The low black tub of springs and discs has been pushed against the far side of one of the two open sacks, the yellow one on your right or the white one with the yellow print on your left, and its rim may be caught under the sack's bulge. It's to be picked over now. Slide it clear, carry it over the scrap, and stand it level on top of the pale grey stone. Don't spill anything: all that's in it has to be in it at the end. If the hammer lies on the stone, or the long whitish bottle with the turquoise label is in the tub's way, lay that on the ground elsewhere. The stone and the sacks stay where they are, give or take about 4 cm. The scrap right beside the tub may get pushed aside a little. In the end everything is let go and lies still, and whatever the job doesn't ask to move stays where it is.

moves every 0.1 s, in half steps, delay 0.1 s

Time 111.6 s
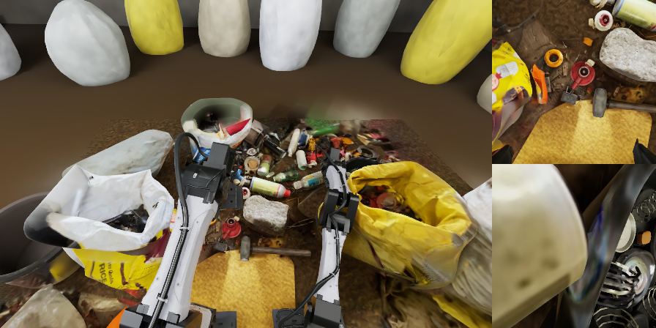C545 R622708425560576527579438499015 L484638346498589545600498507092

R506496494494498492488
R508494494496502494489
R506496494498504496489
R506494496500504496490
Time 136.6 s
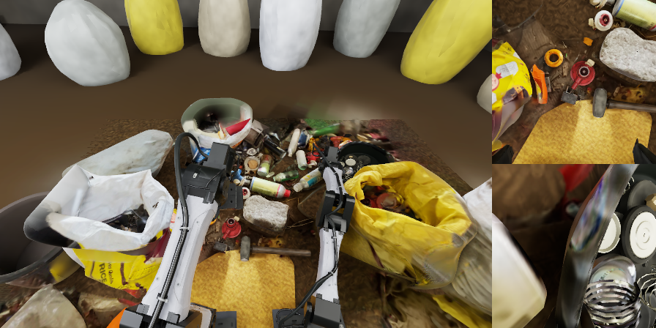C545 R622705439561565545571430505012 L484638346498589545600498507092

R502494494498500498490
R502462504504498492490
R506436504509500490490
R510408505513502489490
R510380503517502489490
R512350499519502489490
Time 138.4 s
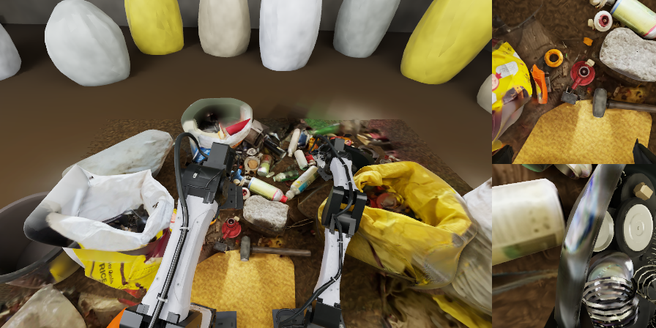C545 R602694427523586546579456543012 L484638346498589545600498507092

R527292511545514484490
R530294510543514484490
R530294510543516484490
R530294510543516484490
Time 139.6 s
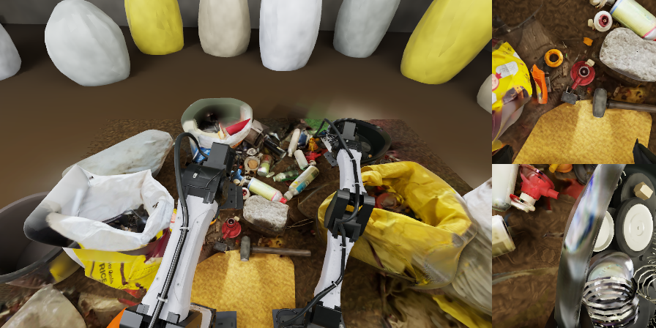C545 R604665429531573561577443529012 L484638346498589545600498507092

R498520500
R500516502
R500516502
R498516502
R498514502
R500514502
R500514502
R500514502
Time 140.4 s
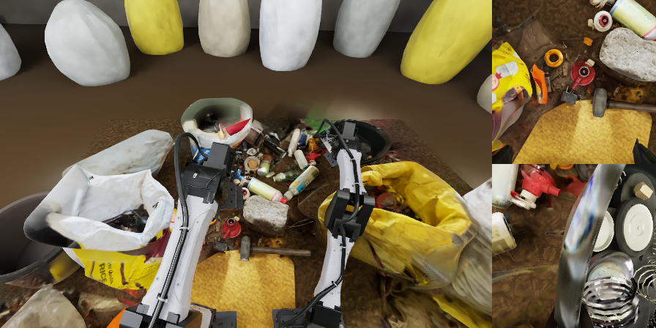C545 R604666429531574560577444529012 L484638346498589545600498507092

R500514504
R500514502
R500510502
R498504500
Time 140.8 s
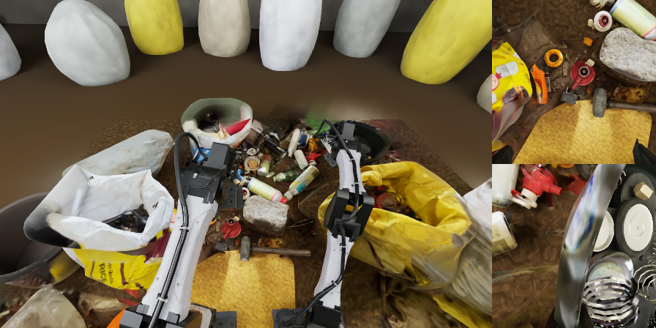C545 R604667429531574559578444529012 L484638346498589545600498507092

hold
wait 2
L509512513502504500495
L521522523502508500495
L538548542502516500486
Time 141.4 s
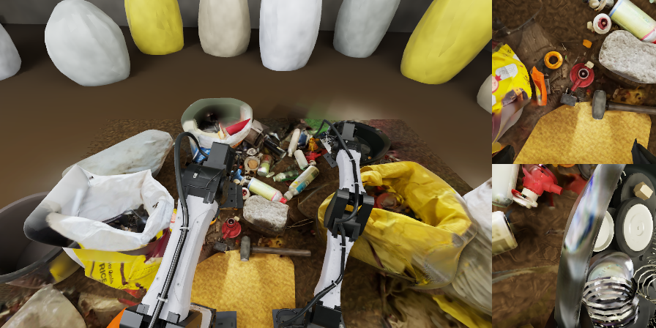C545 R604668429531574559578444530012 L484638347499588547600498507089

L553570557502522500488
L572596574502530502479
L584612582500536502484
L590620585500540502477
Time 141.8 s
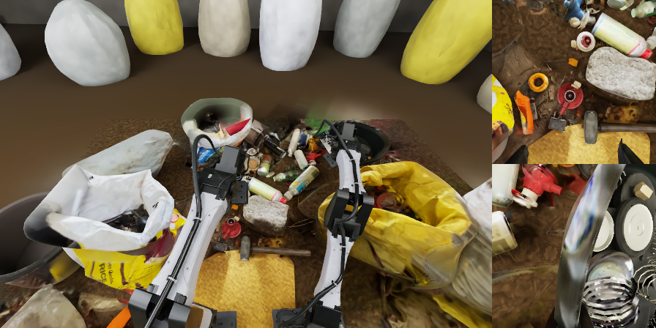C545 R604668429531574559578444530012 L493647360505584554600497496064

L592624585500542502483
L594624583500544502477
L594624581500544502484
L594624581500544504477
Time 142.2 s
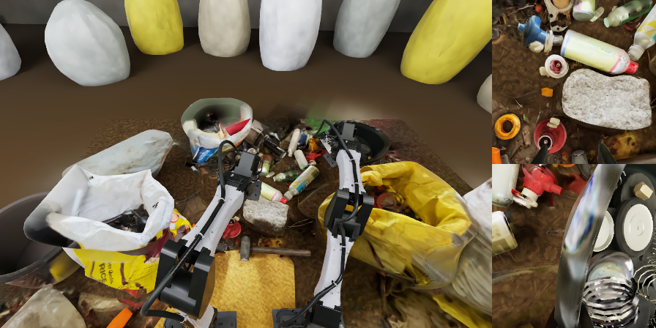C545 R604668429531574559578444530012 L508664378516580558597497477033

L594624579502546504484
L586612573504544502484
L581590568506542500491
L569564562508532498493
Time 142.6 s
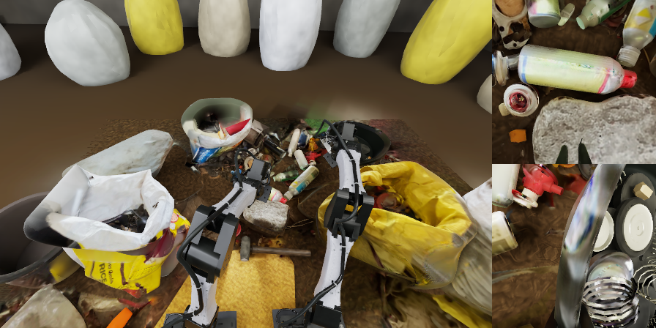C545 R604668429531574559578444530012 L521686392525580555591500459004

L561552553506522496500
L548554543504514496500
L540558536502510496500
L531552528500508498500
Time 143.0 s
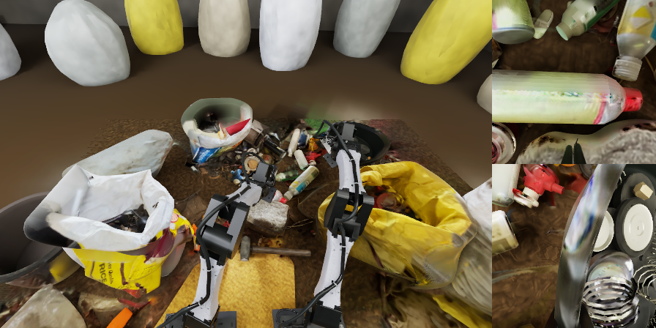C545 R604668429531575559578444530012 L528697401530578554587500451000

L527544521500506498500
L527530523502506498500
L529522528504506496500
L532514536504506496500
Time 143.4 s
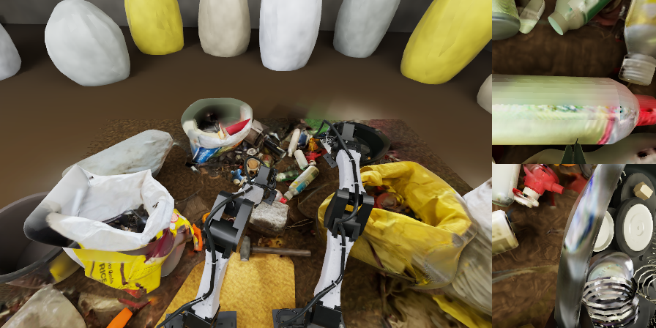C545 R604668429531575559578445530012 L530704403531579553587500450000

L534508538
L534512536
L530524530
L527530527494504502500
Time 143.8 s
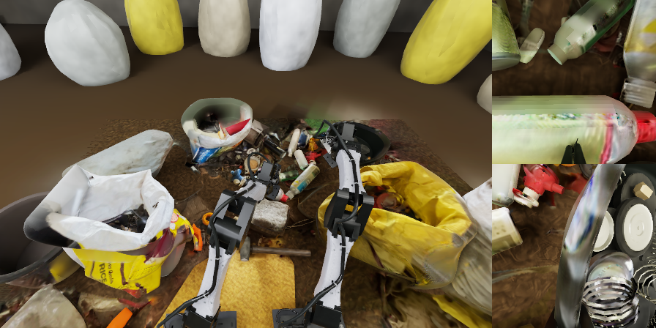C545 R604668429531575559578444530012 L535702411533576557586501449000

L525534525492502502500
L521514517492502504500
L515494513492502502500
L506462498
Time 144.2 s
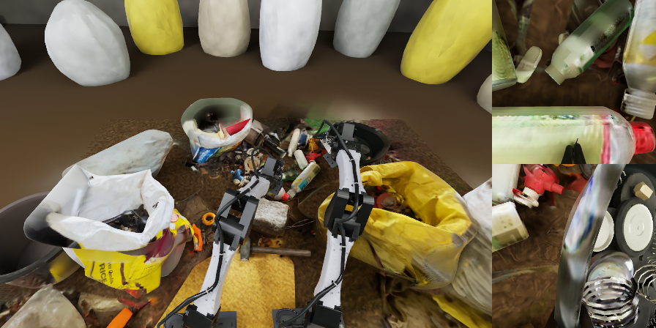C545 R604668429531575559578444530012 L538701415533577555586500448000

L502430494
L478408467500494498500
L455380448504486496500
L426358420504476496500
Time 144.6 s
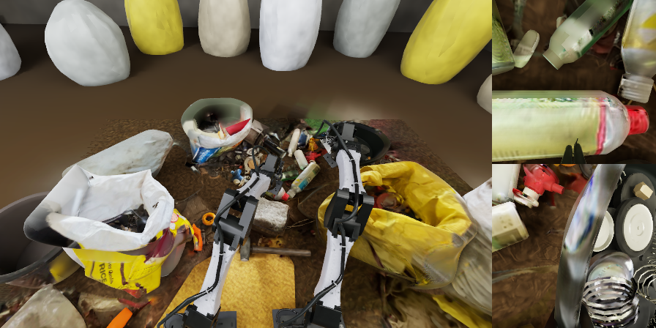C545 R604668429531575559578444530012 L536698410530582549586499449000

L407366403500468496500
L391390396496462500500
L379408396492458500500
L375414395492458502500
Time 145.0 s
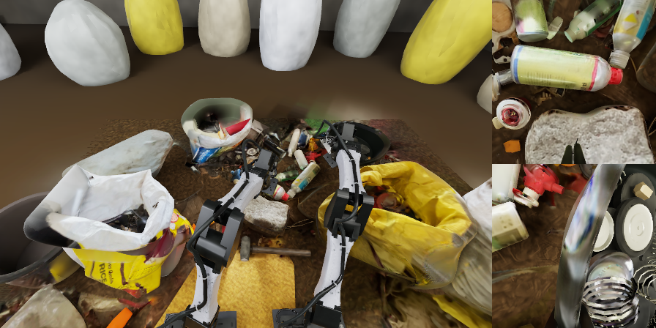C545 R604668429531575559578444530012 L524677393524582551592498460000

L377412395494458502500
L381410396496458500500
L381414396496458500500
L383418396494458502500
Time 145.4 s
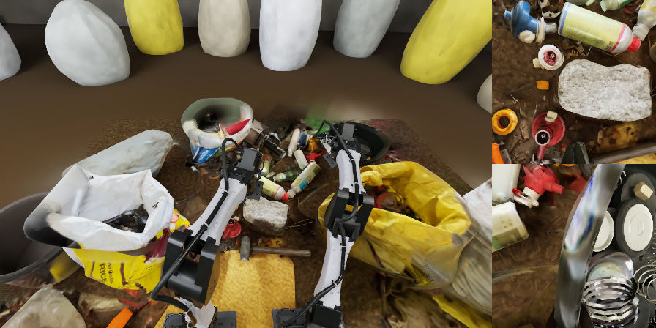C545 R604668429531575559578444530012 L505663374514586549598497478000

L385422396494460502500
L400430413496464502500
L414426429502468500500
L436436455506476500500
